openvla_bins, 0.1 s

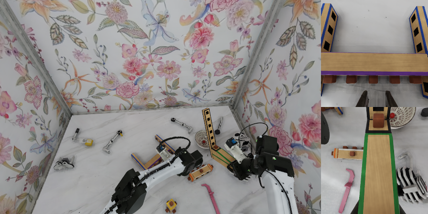R 306 249 714, -22 30 93, 88 -35 32, 31. L 19 287 875, -44 13 89, 72 -53 44, 24. Camera 866, -2 -70 -72

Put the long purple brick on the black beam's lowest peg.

128 128 128 128 128 128 0 128 128 128 127 129 129 66
